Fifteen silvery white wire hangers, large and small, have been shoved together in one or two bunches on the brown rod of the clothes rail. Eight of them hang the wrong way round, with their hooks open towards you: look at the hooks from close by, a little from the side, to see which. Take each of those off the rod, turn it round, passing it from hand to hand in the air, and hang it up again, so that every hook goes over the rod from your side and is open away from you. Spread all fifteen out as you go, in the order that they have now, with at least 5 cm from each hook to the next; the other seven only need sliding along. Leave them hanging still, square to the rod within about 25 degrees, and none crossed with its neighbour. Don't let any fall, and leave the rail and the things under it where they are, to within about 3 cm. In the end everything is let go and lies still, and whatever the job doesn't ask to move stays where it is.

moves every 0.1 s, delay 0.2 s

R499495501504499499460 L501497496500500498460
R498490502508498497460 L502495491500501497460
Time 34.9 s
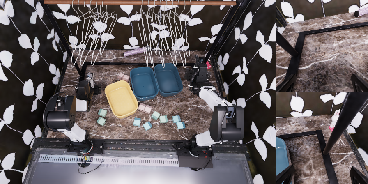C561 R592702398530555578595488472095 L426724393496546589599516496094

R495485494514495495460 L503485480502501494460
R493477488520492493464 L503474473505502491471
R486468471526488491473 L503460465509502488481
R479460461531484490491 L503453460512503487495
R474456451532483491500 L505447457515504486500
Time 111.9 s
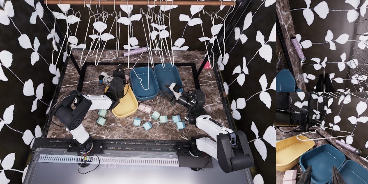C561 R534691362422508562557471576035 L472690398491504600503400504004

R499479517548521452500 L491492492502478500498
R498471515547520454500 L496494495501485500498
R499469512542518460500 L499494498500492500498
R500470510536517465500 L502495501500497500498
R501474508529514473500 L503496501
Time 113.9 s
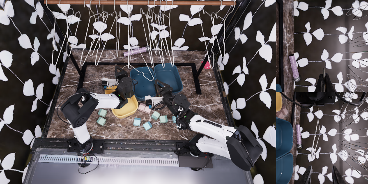C561 R524680365449501586498400500035 L469686394460501592501400501004

hold
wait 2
R499501501501500502500
R499500502503501504500
R494505507502501504500
R492511509501501504500
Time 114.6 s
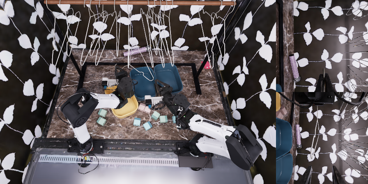C561 R524680365449500586499400499035 L469686394460501592501400501004

R487514514500501502500
R484511517499501501500
R485502516
R488495514501500503500
R494495508
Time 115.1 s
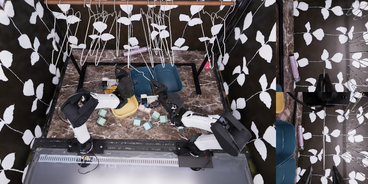C561 R519687371450502587497400501035 L469686394460501592501400501004

R498498503
hold
hold
hold
R501501500499500501464
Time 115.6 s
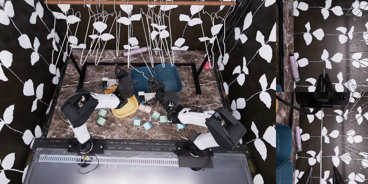C561 R516685373450500587499400499035 L469686394460501592501400501004

R501501500499500501464
R501501500499500500486
hold
hold
hold
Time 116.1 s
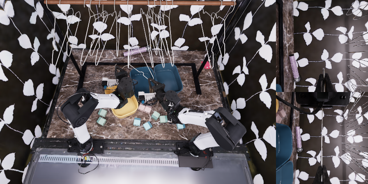C561 R516686373450500587499400500003 L469686394460501592501400502004

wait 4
L499500499501499500524
L499499499501499500524
R500499500 L500500493500498500517
R500499500500500501497 L501501488
R506503501496502503497 L508502476
R512507501492504506497 L513502466497501503500
R527513499485509513497 L511499461494504510500
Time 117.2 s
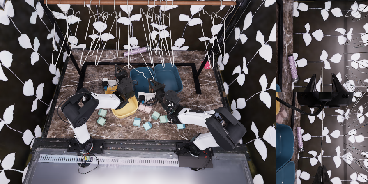C561 R516686373450501587500400502003 L470685393459500591500400500026

R541521498478514519497 L505494461492506516500
R557527495471521527497 L493485460489510529500
R566530493468525533497 L487482458486513541500
R570527492469528537497 L478477458486517552500
R570526491471529538497 L475473460487520558500
